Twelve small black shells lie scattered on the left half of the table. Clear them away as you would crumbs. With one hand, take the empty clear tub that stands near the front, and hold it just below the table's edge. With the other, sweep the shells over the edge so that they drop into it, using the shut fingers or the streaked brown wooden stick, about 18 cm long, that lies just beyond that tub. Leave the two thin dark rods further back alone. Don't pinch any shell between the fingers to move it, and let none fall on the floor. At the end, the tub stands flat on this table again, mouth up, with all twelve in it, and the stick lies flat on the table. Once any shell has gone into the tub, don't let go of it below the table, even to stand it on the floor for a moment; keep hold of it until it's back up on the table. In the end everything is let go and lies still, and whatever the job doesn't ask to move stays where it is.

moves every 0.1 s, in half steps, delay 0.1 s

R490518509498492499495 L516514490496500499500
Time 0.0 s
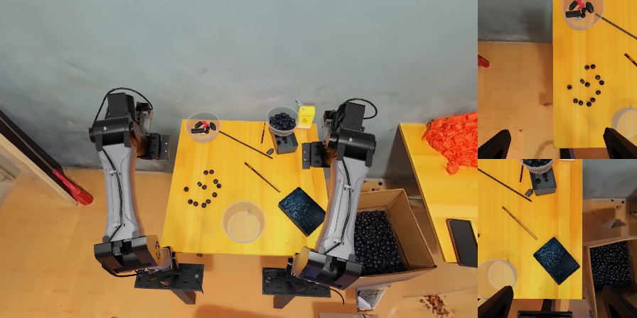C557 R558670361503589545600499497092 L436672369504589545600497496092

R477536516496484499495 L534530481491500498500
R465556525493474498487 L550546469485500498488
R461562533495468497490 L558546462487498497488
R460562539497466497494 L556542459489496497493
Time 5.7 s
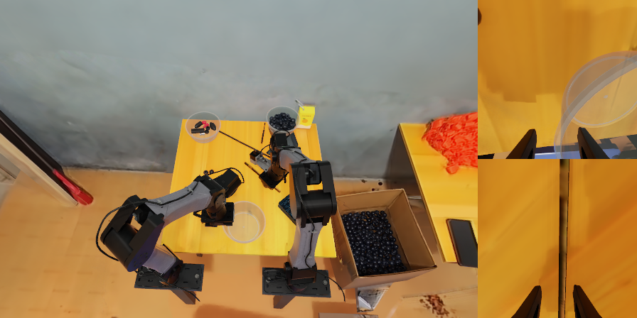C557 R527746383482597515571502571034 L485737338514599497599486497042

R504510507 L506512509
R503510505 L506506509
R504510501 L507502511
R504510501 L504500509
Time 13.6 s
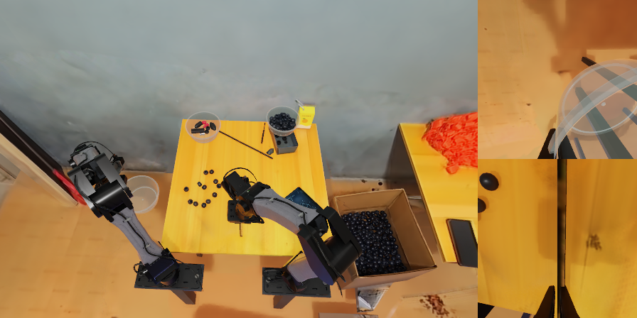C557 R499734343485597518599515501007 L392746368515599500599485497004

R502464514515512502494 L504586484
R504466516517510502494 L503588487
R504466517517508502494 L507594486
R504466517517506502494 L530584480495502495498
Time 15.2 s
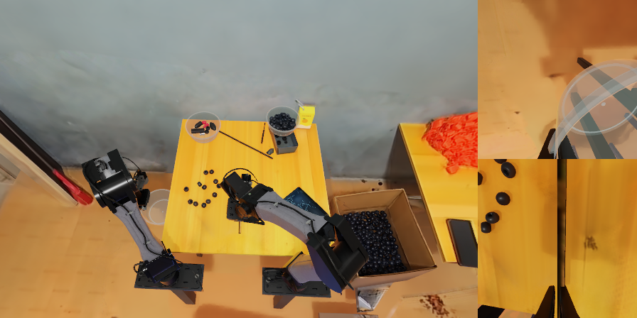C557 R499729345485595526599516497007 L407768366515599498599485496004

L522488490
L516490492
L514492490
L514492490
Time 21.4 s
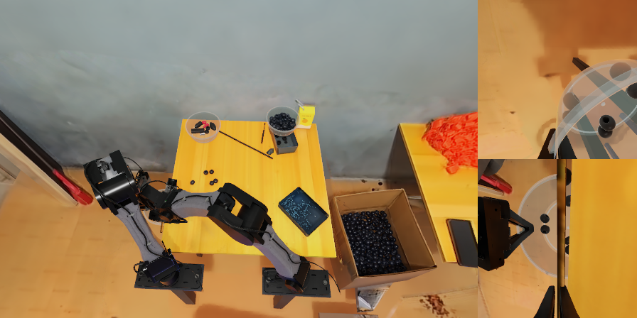C557 R431746352466589530593536498007 L409766365517599499599483498004

R554428484493498506494
R553426482493498506494
R568438491494498500494
R586458497492498492494
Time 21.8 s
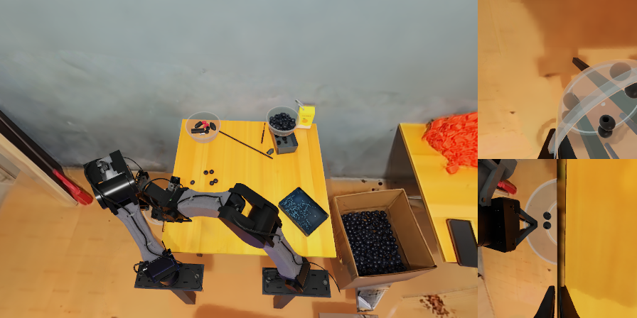C557 R435737350463588530592539498007 L409766365517599499599483498004

R602478495490496484494
R608486501489494482494 L500502515
R605488508491492482494 L501502529
R604490513492492484494 L500504539
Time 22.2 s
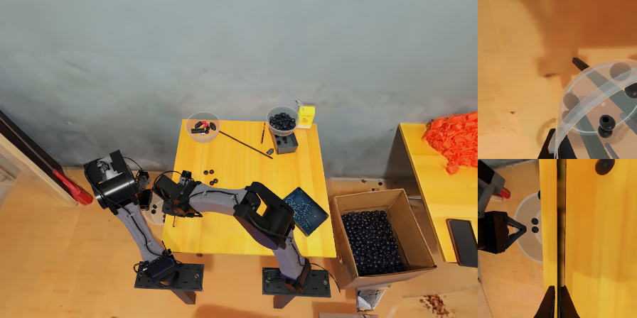C557 R448733354469590530594534495007 L410766366516599499599484497004

R605494516492490484494 L500508549
R605496516492490485494 L502516547493498498498
R601496515491488488494 L507524542491496496498
R599496516491488488494 L508524541490496494498
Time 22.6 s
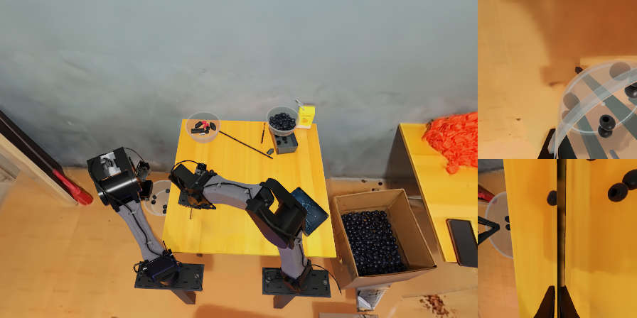C557 R462732360476592531596528493007 L409764377514599503599486495004

R597496515491488488494 L508522541490496494498
R594496513491488488494 L508522541490496494498
R598496510491488488494 L508522533490496494498
R597496508491486490494 L509522520490496494498
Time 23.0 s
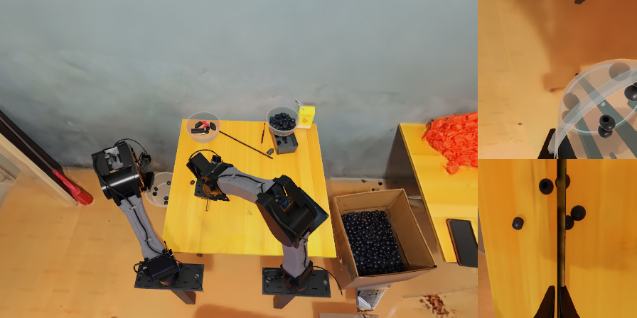C557 R475732368481593530597522492007 L409763385514599503599486495004

R596496504491486490494 L510522514490496494498
R566496493490486494494 L508524506490496494498
R558494483491486496494 L507524502493496496498
R554494478491488498494 L505524497493496496498
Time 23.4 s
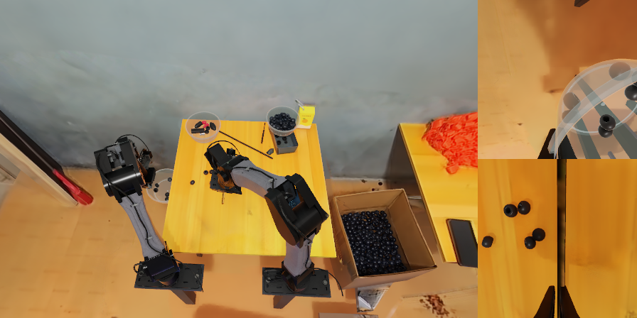C557 R486732372485594530598518493007 L409763388514599501599486495004

R558494477491490498494 L505524497493496496498
R557492481491492498494 L505524495493498496498
R546494478492490500494 L505526497495498495498
R535496475490490501494 L505522497495498495498
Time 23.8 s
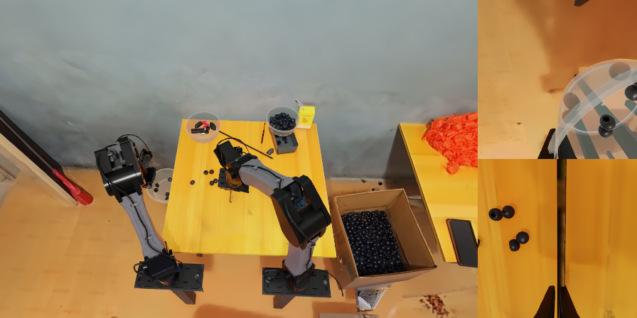C557 R494731374487594530599516494007 L409764388515599500599485496004

R530496472490490501494 L503514497
R528496472490492502494 L502506501
R527494470492492502494
R529494470492492502494
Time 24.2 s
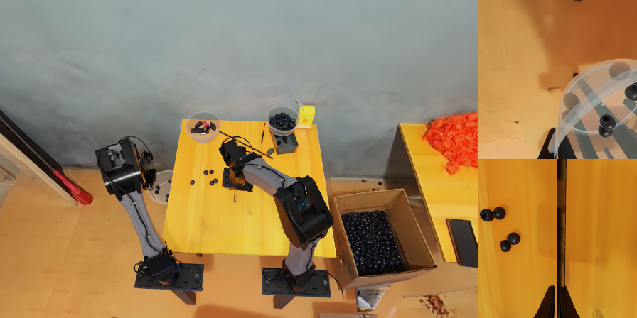C557 R497731374487595529599515495007 L410766387516599498599484497004

R529494470490492502494
R524496471491492504494
R519498470491494504494
R513500470491494504494
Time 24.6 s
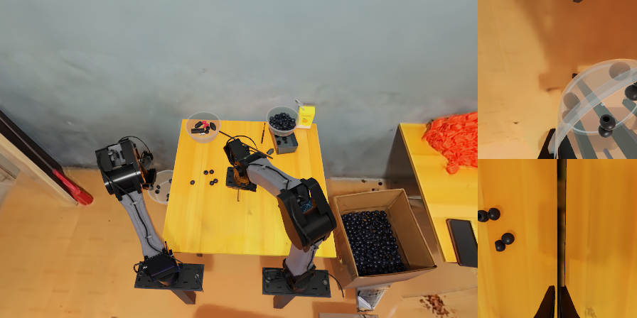C557 R499730374487595529599515495007 L410766387516599499599484497004

R509498471491494504494
R510498473493494504494
R510498473493494504494
R509498477492494502494
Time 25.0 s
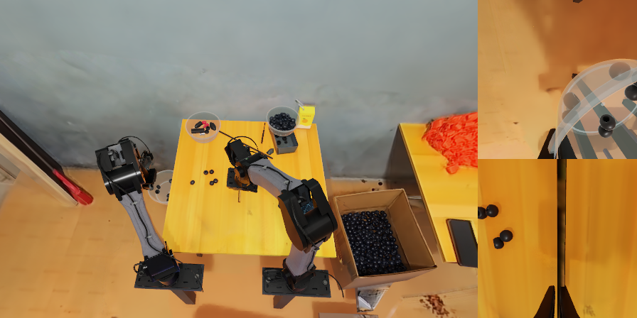C557 R500730372486595528599516496007 L410766387516599499599484497004

R504498484494496501494
R500502492
R499502496
hold
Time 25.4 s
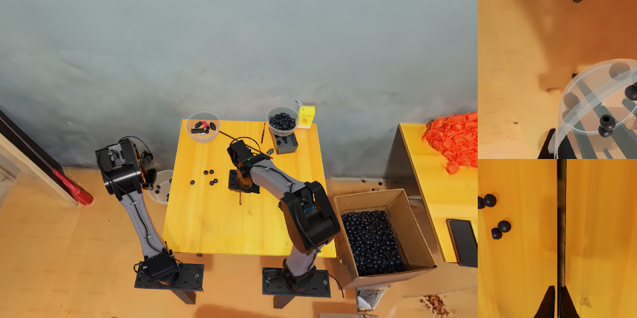C557 R500730370485596525599516497007 L410766387516599499599484497004

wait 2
R488514501
R476528502
R460548504
R448562507
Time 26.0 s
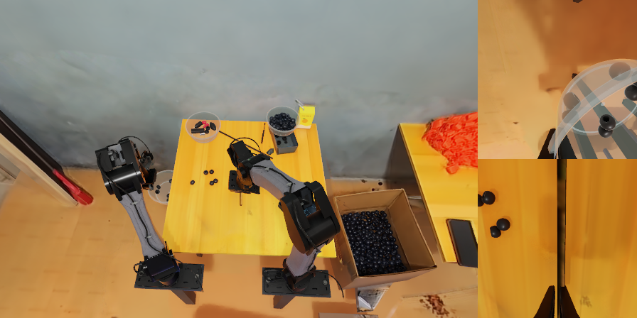C557 R499731369485596524599516498007 L410766387516599499599484497004

R445566510
R450556515504506501494
R455540520507506502494
R460532521508508500494
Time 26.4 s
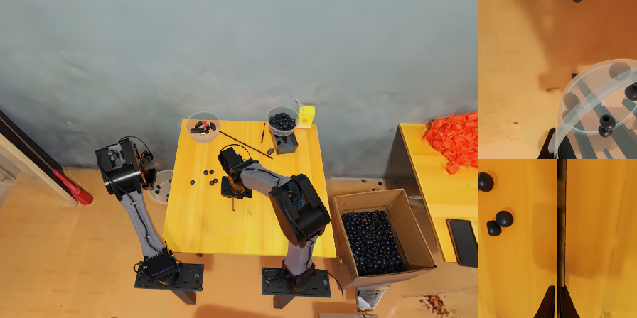C557 R492739368484596522599517500007 L410766387516599499599484497004

R466528519506508500494
R472524520506508499494
R475518523508508498494
R473514523508506498494
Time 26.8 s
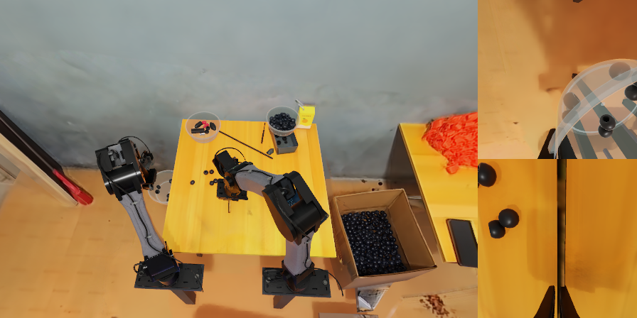C557 R490742368484596521599517499007 L410766387516599499599484497004

R470510526510506499494
R466508529510506499494
R469504531510506499494
R474504529510506499494
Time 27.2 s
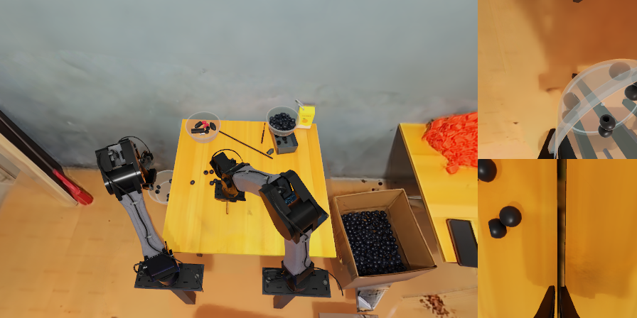C557 R488743367484596521599517499007 L410766387516599499599484497004

R480504528510506499494
R482504527510506499494
R484504525510506498494
R484504525510506498494
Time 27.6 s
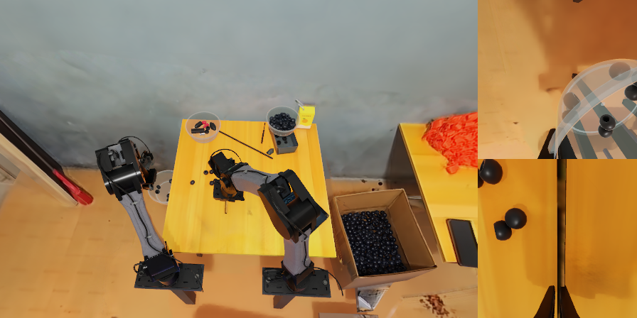C557 R487743368484596522599517498007 L410766387516599499599484497004

R485504522508504500494
R492500517506504500494
R497498511
R498498507
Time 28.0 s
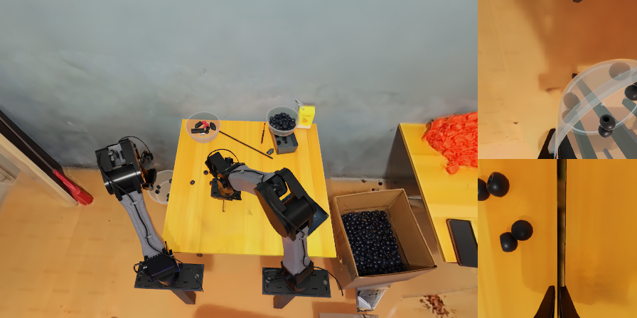C557 R485744370485596525599516497007 L410766387516599499599484497004

hold
hold
R501502496
R501502496
R501502496
R501502496
R501502498
R501502498
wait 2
R481504499499498502494
R461508500
R438508501500500506494
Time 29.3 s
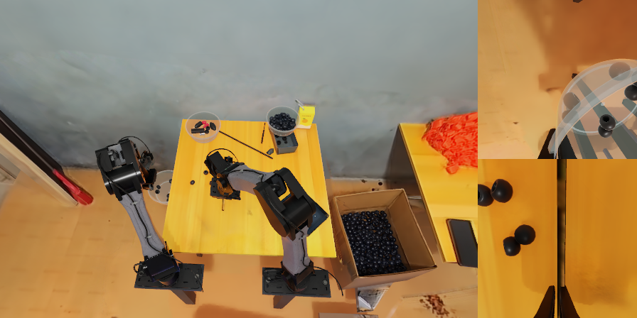C557 R483745371485596525599516497007 L410766387516599499599484497004

R425502505500502508494
R424502503501502510494
R425502505499504511494
R428504502498504509494
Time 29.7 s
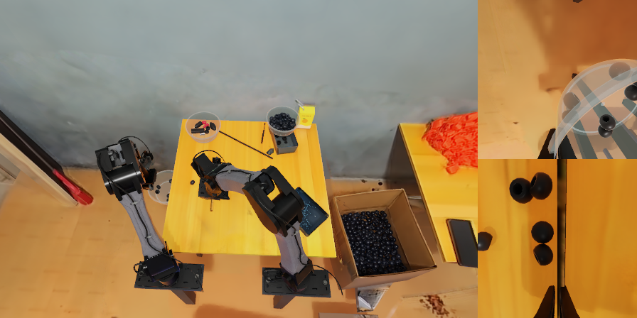C557 R471745371481595526598520499007 L410766387516599499599484497004

R427504504499504511494
R428504500496504509494
R428506500496504509494
R428508500496504509494
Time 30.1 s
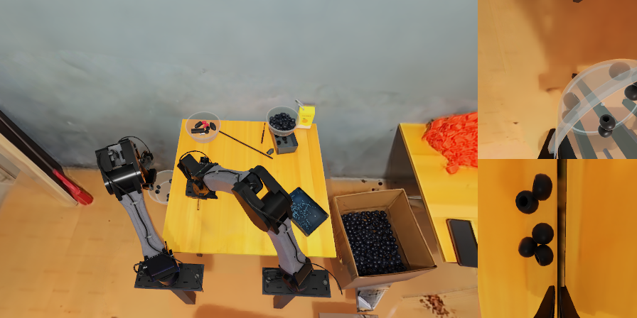C557 R458745373477593528597524499007 L410766387516599499599484497004

R431510495494504508494
R431512495494504508494
R430512493493502506494
R433514490493502504494
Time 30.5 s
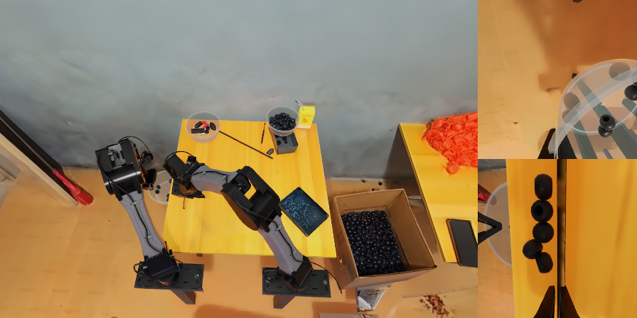C557 R447745374472592529596529499007 L410766387516599499599484497004

R437516489491502504494
R448518489490502502494
R458520488490502501494
R478520487489502499494
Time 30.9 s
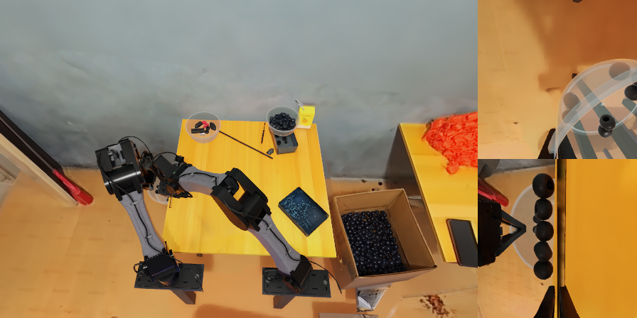C557 R434745375468590530594534499007 L410766387516599499599484497004

R496522484489502497494
R514498482489500499494
R523472484491500504494
R541450483491500506494
